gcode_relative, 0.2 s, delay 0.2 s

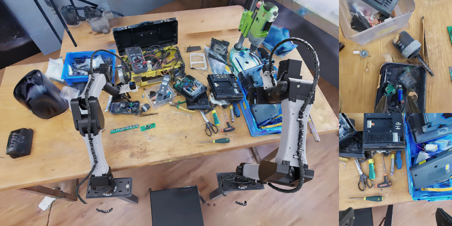R 274 -358 311, 47 1 -88, -1 -100 -1, 93. L 442 227 85, 0 -53 -85, -100 -5 3, 24. Camera -146 19 989, 48 -1 -88, -5 -100 -1

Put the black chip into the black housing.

T2 G91 G1 X14.6 Y-7.4 Z-2.6 A-4.4 B-1.9 C6.9 S23.0
